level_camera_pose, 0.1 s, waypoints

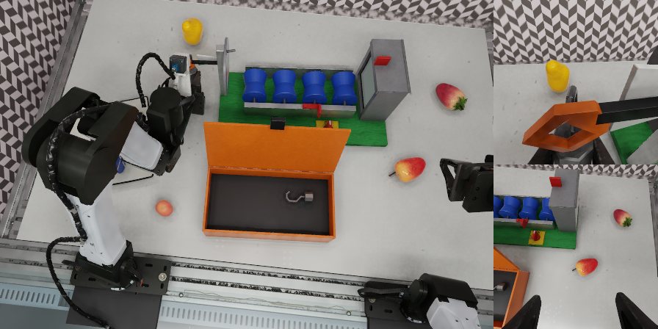R 364 535 194, -5 69 72, 100 0 6, 70. L -122 717 476, 16 23 96, 99 0 -17, 31. Camera 799, 1 94 33, 100 -1 0
R591634299495569572600500506070 L470679369516523596599500483031

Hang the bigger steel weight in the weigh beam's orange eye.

L468680365516524596599500483000
